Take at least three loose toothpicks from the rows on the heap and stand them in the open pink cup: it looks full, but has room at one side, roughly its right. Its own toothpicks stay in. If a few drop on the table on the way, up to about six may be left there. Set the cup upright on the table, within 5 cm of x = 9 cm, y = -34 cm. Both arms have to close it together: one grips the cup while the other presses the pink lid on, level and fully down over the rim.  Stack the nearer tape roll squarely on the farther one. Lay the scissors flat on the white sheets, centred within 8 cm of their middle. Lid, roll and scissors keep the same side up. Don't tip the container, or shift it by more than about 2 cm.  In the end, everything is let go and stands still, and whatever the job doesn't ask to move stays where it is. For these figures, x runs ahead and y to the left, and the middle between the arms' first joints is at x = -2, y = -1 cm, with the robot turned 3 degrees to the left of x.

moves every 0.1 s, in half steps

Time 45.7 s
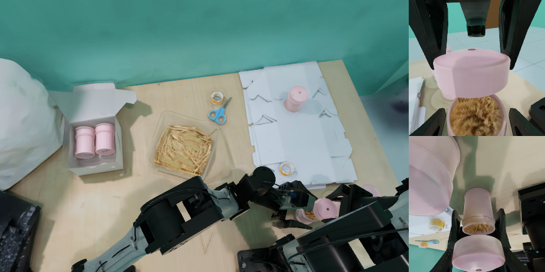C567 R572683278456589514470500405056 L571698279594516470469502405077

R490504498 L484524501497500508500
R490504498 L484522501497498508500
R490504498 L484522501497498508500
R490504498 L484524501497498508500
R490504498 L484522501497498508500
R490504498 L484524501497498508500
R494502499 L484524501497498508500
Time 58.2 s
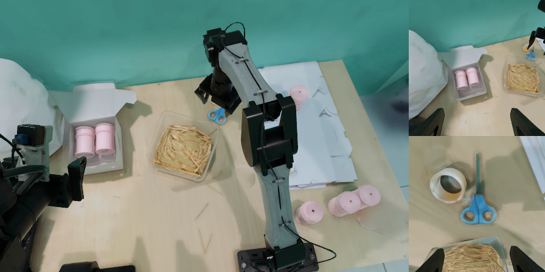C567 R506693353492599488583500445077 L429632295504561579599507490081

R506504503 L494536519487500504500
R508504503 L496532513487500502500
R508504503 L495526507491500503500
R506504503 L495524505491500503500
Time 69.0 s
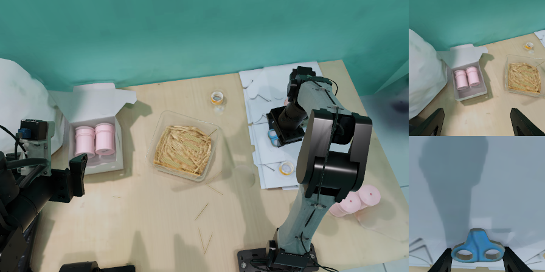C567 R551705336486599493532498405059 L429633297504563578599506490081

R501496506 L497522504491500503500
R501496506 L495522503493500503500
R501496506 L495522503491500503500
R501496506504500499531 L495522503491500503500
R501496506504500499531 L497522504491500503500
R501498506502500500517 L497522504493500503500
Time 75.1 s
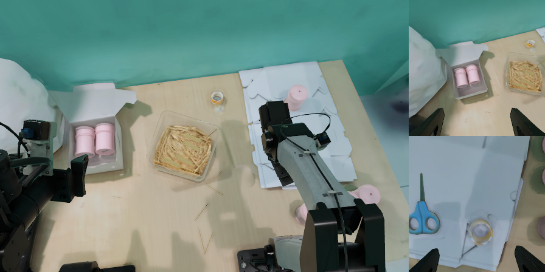C567 R554691312536592513533501406089 L429635297503565576599506490081

R512500488499502494500 L498506502
R512500488499502494500 L500504502
R515500486499502494500
R514498488499502494500
R512498488499502494500
R513500486499502494500
R514498488499502494500
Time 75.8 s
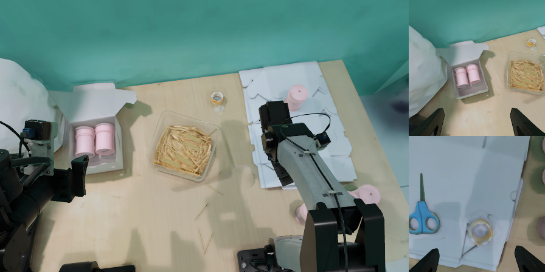C567 R554691312537592513533501406089 L429636297503565576599507490081

R515498486499502492500
R515498486499502492500
R515498486499502492500
R515498486499502494500
R515498486499502494500
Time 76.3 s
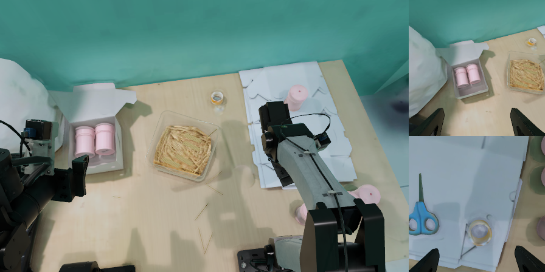C567 R555691312537592513533500405089 L429636297503565576599507490081

R512498490501502494500
R512498490501502494500
R512498490
R512496492
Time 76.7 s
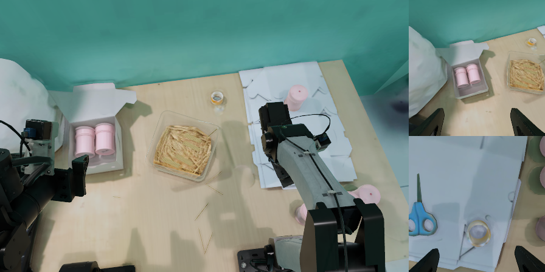C567 R555692312538592512533499405089 L429636297503565576599507490081

R512496492
R509494496
R507494495
R507494495
R507494497
R507494497
R507492497
R507492497
R507494497
R507494497
R507492497
R513508498500500498495
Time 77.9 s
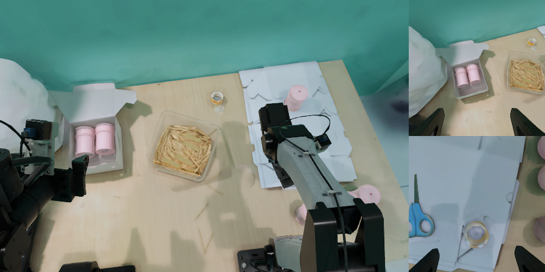C567 R555692311539591512533499405088 L429636297503565576599507490081

R518522501501500496495
R519532497499498496492
R518538491494498497492
R510538490494500497494
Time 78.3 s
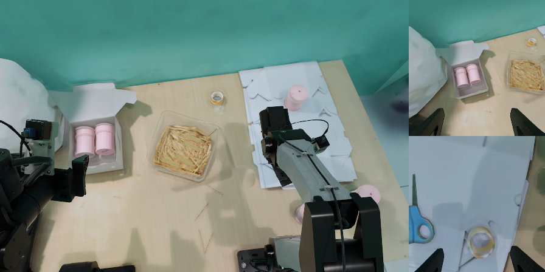C567 R556697312539591515533501406078 L429636297503565576599507490081

R501534492
R501528492
R505524493
R505520493
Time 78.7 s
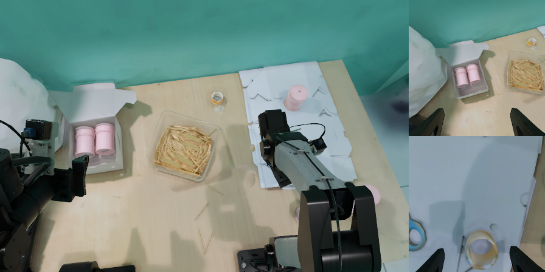C567 R556701312539591514533500406077 L429636297503565576599507490081

R503520492
R505514493
R505508493
R505504493
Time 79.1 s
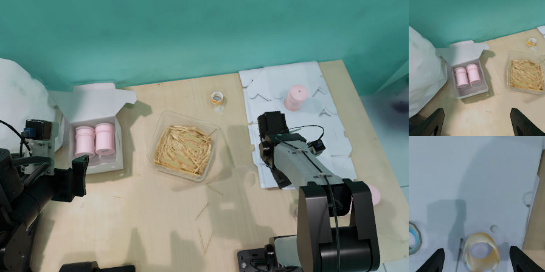C567 R556703312539591513533500406077 L429636297503565576599507490081

R505502495
R505502495
R505502495
R505502495
R505502495
R503502494
R503502494
R503502496
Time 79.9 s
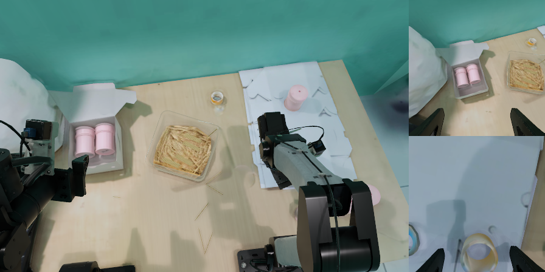C567 R557703312539591513533499405077 L429636297503565576599507490081

hold
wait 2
R500500500502502500495
R500500500502502500495
R500500500500502500491
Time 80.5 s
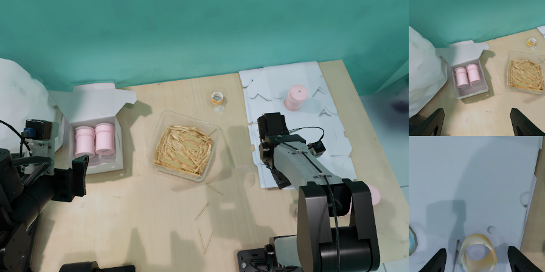C567 R557703311540591512532499405071 L429636297503565576599507490081

R500498500500500500491
R500498500500500500491
R500498500500500500491
R500498500500500500491
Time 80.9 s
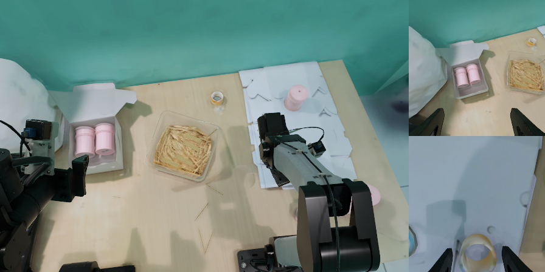C567 R557703311540591512532499405059 L429636297503565576599507490081

R500498502500500500491
R500498500500500500491
R500498502500500500491
R500498502500500500491
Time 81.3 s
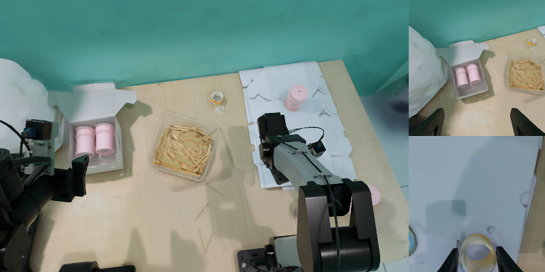C567 R557703311540591512532499405043 L429636297503565576599507490081

R500498502500500500491
R500498502500500500491
R500498502500500500491
R500498502500500500491
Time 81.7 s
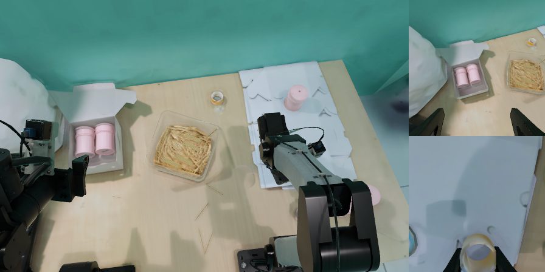C567 R557703311540591512532499405037 L429636297503565576599507490081

R500498502500500500495
R500498502500500500495
R499484514506500501495
R497468526512500502506
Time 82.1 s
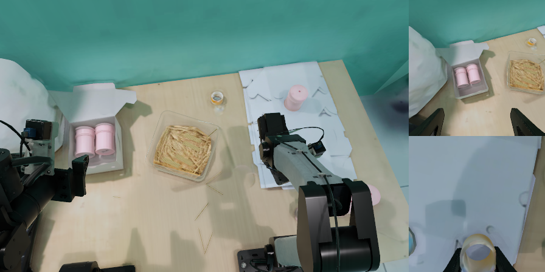C567 R557703311540591512532498405037 L429636297503565576599507490081

R497446528514500503500
R497426528516500501500
R498408524516500501500
R498400522514500503500
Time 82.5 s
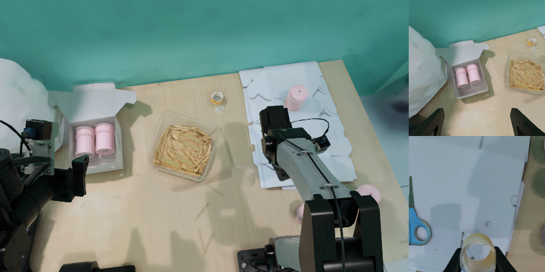C567 R557694312540591512532499405037 L429636297503565576599507490081

R475416560508488503500
R452436599503476505500
R430454628501468504500
R420464630497464504500
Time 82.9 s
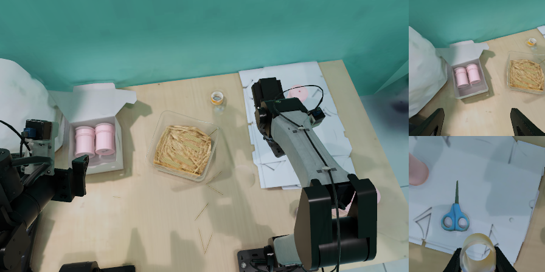C567 R550684327538591517541500409037 L429636297503565576599507490081

R409466630501464504500
R401470628503464507500
R393480621501464506500
R388488616499464506500
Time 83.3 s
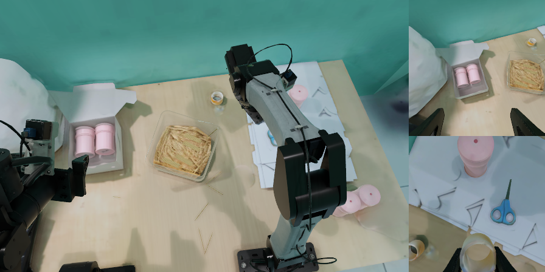C567 R535680348535591523555500417037 L429636297503565576599507490081

R377498606499462504500
R372504601501462504500
R369514586501462504500
R370522578501462506500
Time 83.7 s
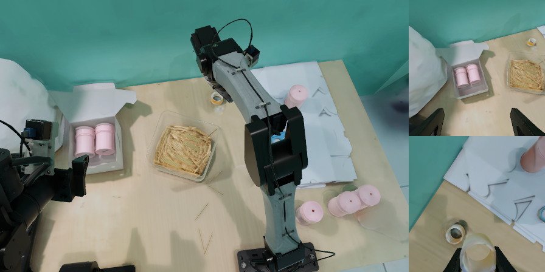C567 R515682365530590530570501428037 L429636297503565576599507490081

R406534556501472504500
R442544540504482501500
R473530524504490503500
R485510516504492503500
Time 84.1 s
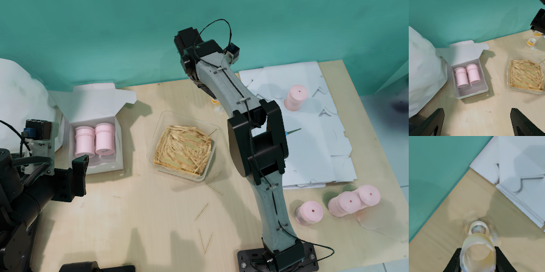C567 R506688371527590533575502434037 L429636297503565576599507490081

R494512499498496500500
R501526486494500499500
R501526486494500499500
R498522487
